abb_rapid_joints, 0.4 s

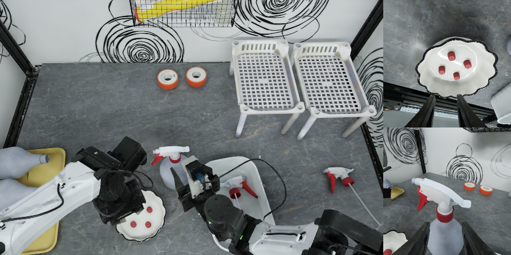R joints 57 97 29 58 26 4, 290 15 152, 84 52 -15, 53 -85 0, 48. L joints -33 90 60 -64 9 -60, 193 149 88, -13 -10 -99, 47 -88 3, 33. Camera 6 1 845, 50 -1 -87, -2 -100 0
T_ROB_R: MoveAbsJ [57.4,97.5,29.4,58.3,26.2,4.1], vmax, fine, tool0;
T_ROB_R: g_MoveTo 48.3;
T_ROB_L: MoveAbsJ [-32.6,90.2,59.9,-63.6,9.0,-60.4], vmax, fine, tool0;
T_ROB_L: g_MoveTo 32.5;

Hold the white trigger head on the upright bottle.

T_ROB_R: MoveAbsJ [57.5,97.5,29.4,58.5,26.3,4.2], vmax, fine, tool0;
T_ROB_R: g_MoveTo 49.7;
T_ROB_L: MoveAbsJ [-32.6,90.2,60.0,-64.4,9.6,-59.9], vmax, fine, tool0;
T_ROB_L: g_MoveTo 31.0;
